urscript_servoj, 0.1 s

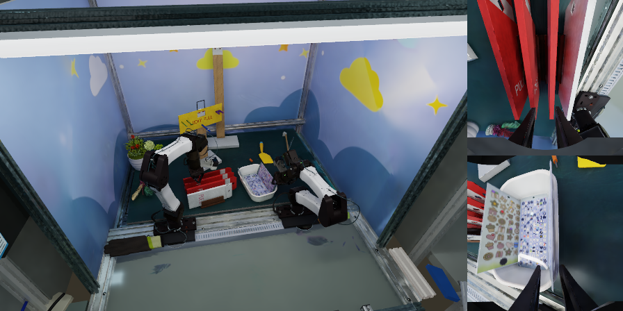R joints 11 25 24 -56 -15 7, 141 -228 87, 46 35 -82, 21 -94 -28, 30. L joints -35 76 65 -78 3 45, 169 175 145, 0 -5 -100, -98 -19 1, 30. Camera -795 143 1051, 77 -12 -62, -15 -99 0
servoj([0.1845, 0.4411, 0.4106, -0.9845, -0.2629, 0.1182]) # right
rq_move(172) # right
servoj([-0.6074, 1.3274, 1.1282, -1.3590, 0.0497, 0.7789]) # left
rq_move(173) # left

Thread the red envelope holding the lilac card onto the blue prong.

rq_move(171) # right
servoj([-0.4995, 1.4117, 1.2099, -1.3376, 0.0955, 0.8931]) # left
rq_move(171) # left
